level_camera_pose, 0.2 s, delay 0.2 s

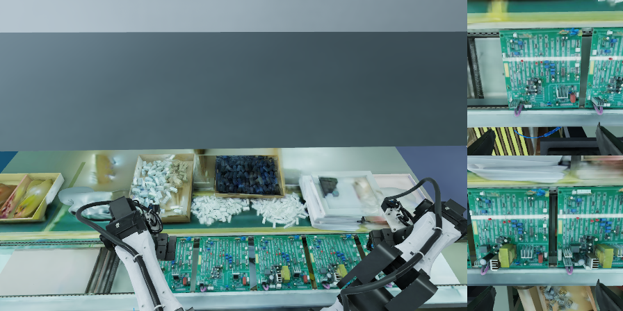R 455 704 306, -1 97 25, 100 1 2, 90. L -221 701 287, 0 97 24, 100 -1 3, 91. Camera 947, 0 72 69, 100 -1 0
R614676327499597525600501502090 L445675322500597524600499503091

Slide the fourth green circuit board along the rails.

done
